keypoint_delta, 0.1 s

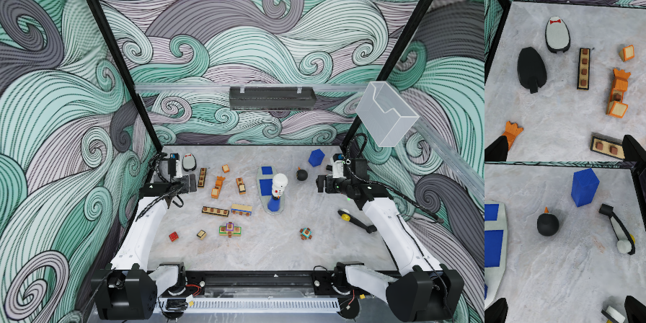R 364 661 469, 1 73 69, 100 -2 1, 98. L -247 663 465, -8 74 67, 99 1 11, 98. Camera 869, 0 75 66, 100 0 0

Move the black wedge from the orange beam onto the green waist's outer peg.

R498462481498538444498541443 L509461478515536439514536458
